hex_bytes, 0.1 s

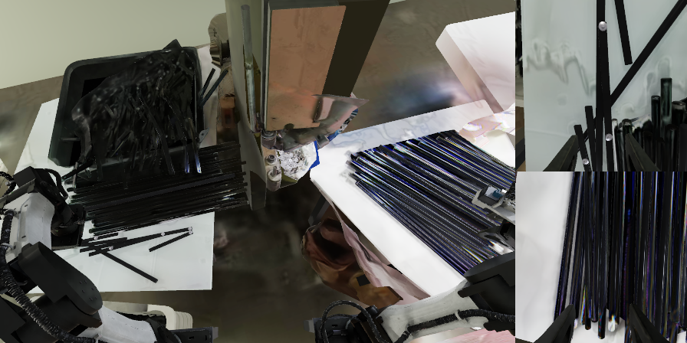R 549 660 193, -20 94 28, 62 -9 78, 50. L -475 735 183, -25 96 -9, -15 6 99, 44. Camera 798, 0 89 46, 100 0 0

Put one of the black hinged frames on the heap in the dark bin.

80080080080080080078B8027FD81B80080080084F
